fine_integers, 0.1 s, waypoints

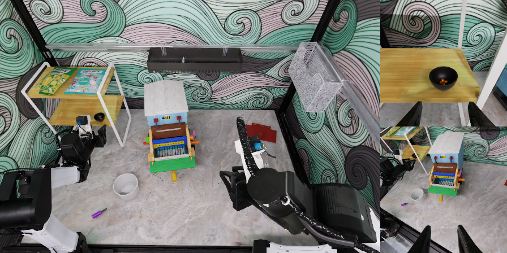R 131 -159 413, 72 47 -51, 43 -88 -20, 33. L 463 335 186, 99 -3 -15, -3 -100 0, 58. Camera -124 -68 885, 65 1 -76, 1 -100 0
13059,-15892,41296,-24022,-4234,-12718,3342,46255,33530,18580,23698,-320,20329,5849

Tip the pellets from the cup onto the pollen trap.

13057,-15897,41320,-24140,-4203,-12720,3488,46505,33797,19465,23498,-346,20755,5894
